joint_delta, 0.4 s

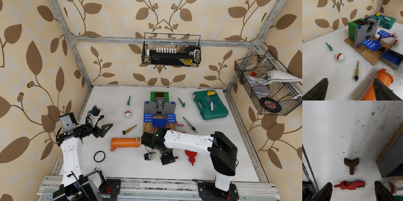R joints 66 108 81 -74 10 -36, 150 -44 73, 7 -25 -97, 97 23 1, 67. L joints 29 58 44 -38 60 48, 272 293 215, 70 -59 -40, -65 -76 0, 75. Camera -128 51 879, 64 1 -77, 3 -100 1

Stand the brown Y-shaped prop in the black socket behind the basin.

R498501500496496496499 L500500500500500500501
